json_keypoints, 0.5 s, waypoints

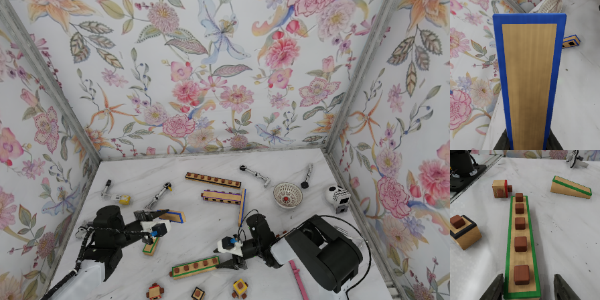R 233 -2 35, -9 94 -34, 100 10 1, 46. L 331 155 167, 58 -75 -33, -67 -20 -71, 31. Camera -60 -28 866, 70 -3 -72, -6 -100 -2
{"right": {"points": [243.8, -114.3, 75.2, 200.7, -4.9, 34.5, 266.1, 1.4, 35.2]}, "left": {"points": [261.9, 244.9, 206.8, 314.1, 150.2, 148.8, 348.3, 160.5, 185.2]}}

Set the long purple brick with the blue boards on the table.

{"right": {"points": [279.8, -157.5, 121.1, 229.6, -49.8, 73.7, 318.0, -45.1, 73.4]}, "left": {"points": [262.2, 242.9, 209.4, 325.4, 151.5, 163.1, 338.6, 155.4, 177.6]}}
